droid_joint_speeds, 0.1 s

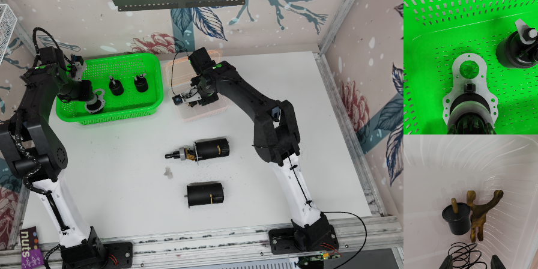R joints 28 142 127 -50 1 -84, 520 -36 54, 37 19 -91, 85 33 42, 34. L joints 9 129 112 -50 8 14, 534 369 88, 39 -7 -92, -12 -99 3, 26. Camera -43 -7 847, 45 -3 -89, -8 -100 -1

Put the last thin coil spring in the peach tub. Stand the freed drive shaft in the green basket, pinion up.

[0.00, 0.00, -0.03, 0.04, 0.00, 0.00, 1.00, 0.00, -0.03, -0.14, 0.12, 0.00, 0.00, 1.00]
